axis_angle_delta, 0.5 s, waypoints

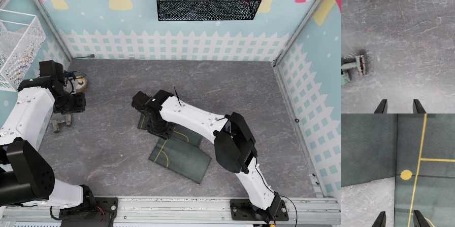R 270 56 56, 3 0 -100, -41 -91 -1, 35. L 342 375 140, 33 4 -94, 14 -99 0, 31. Camera -43 23 781, 50 -1 -87, 1 -100 1

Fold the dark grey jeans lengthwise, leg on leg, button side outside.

right position: 0.0 -0.3 -0.6; rotation: -0.14 0.64 -0.76 2.5; gripper: 3.4
left gripper: 3.2
